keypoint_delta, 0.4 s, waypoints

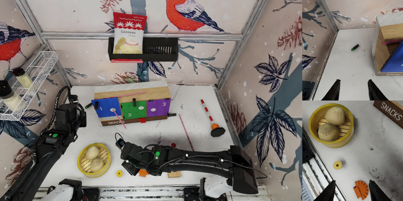R -89 723 241, -50 81 32, 58 4 81, 52. L -351 638 436, -24 53 82, 97 21 16, 41. Camera 883, 1 77 63, 100 -2 0

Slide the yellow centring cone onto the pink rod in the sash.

R478562460504506485497502500 L500502500503502500494499498
